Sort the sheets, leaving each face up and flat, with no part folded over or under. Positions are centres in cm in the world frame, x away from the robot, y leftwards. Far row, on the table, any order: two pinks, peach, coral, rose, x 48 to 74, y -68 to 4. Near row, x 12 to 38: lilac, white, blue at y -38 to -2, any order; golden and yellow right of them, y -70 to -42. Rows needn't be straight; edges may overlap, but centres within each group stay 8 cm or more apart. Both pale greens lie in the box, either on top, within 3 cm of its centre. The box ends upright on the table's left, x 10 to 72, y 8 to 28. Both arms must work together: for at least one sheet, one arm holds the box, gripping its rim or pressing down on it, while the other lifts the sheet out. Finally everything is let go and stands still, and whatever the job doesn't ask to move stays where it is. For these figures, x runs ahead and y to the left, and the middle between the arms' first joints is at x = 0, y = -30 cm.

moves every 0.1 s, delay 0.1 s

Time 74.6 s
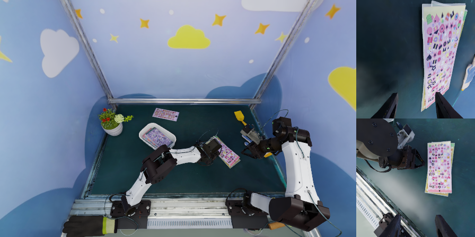C550 R583672334461591517574520564044 L557717348550579535565439546054

R492539561498508476495 L470451476511499484506
R488535558504508480494 L469454475511499485508
R484534555507507483500 L468456475511498485506
R480535553509506486500 L467456475511498485508
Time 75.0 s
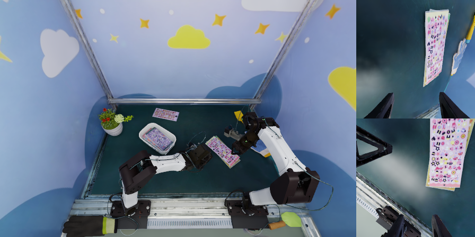C550 R578684338480598497578518560037 L546708339557572540559431541063

R476538552509504488500 L465458474510498485506
R473541551508504489494 L479467484508498488500
R470543550508503490494 L492477494505497492500
R477529548512503494500 L501488501503497495500
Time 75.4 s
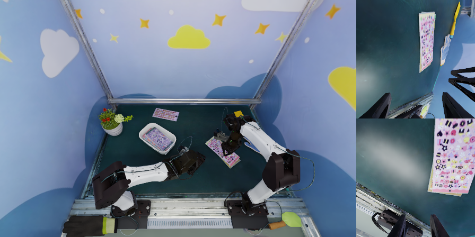C550 R570699341497598481580514559030 L536697331565561545551421534070

R484514547518503499500 L501496501501497497500
R490503545521503502500 L501496501501498497500
R492501544521502503500 L501496501501498497500
R491501543520501503500 L500497500501498498500
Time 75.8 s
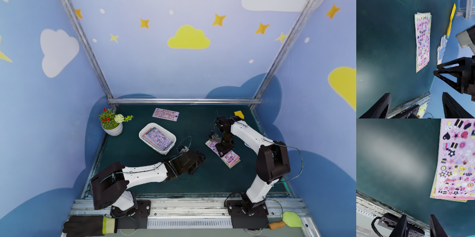C550 R568702342501598478581512558030 L536697332565560546550420534070

R491501542520501503500
R491501540519501504500
R491501535517500504500
R491501530514500504500 L500498501
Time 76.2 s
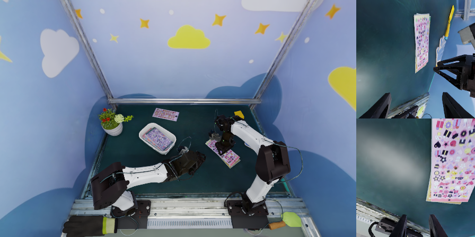C550 R568703346501599485581508558030 L536697332565560547549420535070

R492500525512500504500 L500497500
R493499521510500503500 L500498500
R494499517508500503500 L500498500
R496499512506500502500
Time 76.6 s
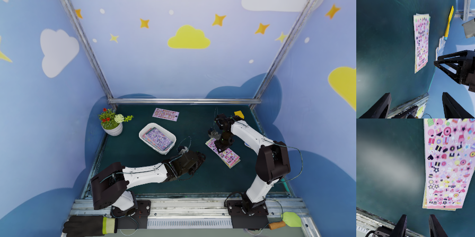C550 R567703350499600491581505558030 L536696332565559548548419534070

R497499508504500502500
R498499504
hold
hold
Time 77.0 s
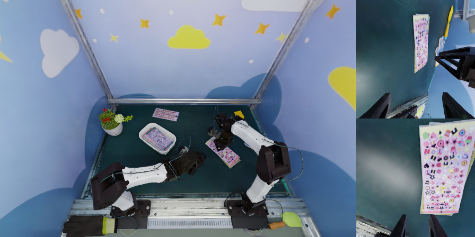C550 R566703353498600496581504558030 L536696332565559548548419534070

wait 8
R501513500500498499500
R503526502500496499500
R504538504500494498500
R504546505500493498500
R504549508501492497500
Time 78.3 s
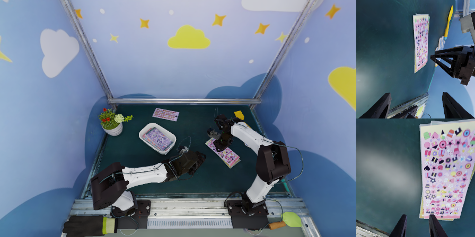C550 R567707353497600497580504560030 L536696332565559548548419534070

R504551509501492497500
R504538508501494497500
R504524507501496498500
R503514505501497498500
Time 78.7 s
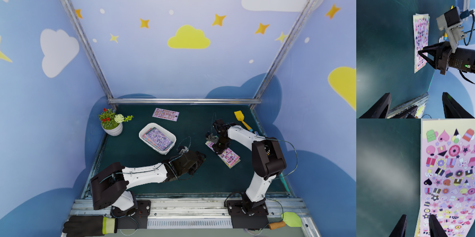C550 R567718355498600497577503564030 L536696332565559548548419534070

R503511501500498498500
R504512498499498497500
R504512497498498497500
R504511496498499497500
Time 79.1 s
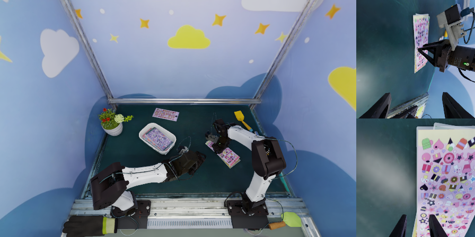C550 R567719356498600499576502565030 L536696332565559548548419534070

R502508496
R501504498
hold
hold
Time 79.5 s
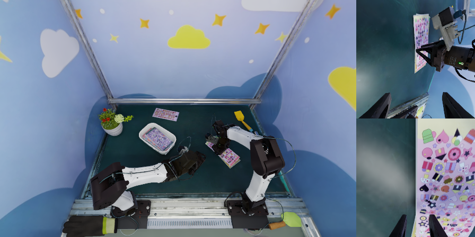C550 R568721355500600498575501566030 L536696332565559548548419534070

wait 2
R500503499
R500507499
R500508499
R500508500
R499505501
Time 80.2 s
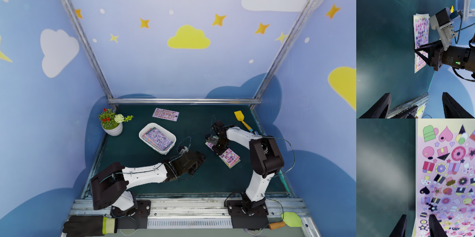C550 R568723355501600497575501566030 L536696332565559548548419534070

R499503501
R499501500500500500494
R500501500500500500494
R500500500500500500488
